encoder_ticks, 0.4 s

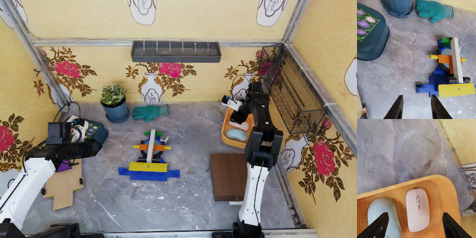R joints -13 138 127 -55 -17 -70, 563 -382 109, 45 18 -87, 80 -52 30, 71. L joints 1 69 54 -37 18 -8, 320 257 192, 59 -30 -75, -6 -94 33, 37. Camera -133 -62 902, 64 -2 -76, -2 -100 1
1905,3619,3499,1422,1858,1256,71,2054,2832,2663,1626,2250,1953,37

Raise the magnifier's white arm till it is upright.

1937,3555,3427,1420,1694,1261,72,2069,2908,2681,1624,2383,2109,36
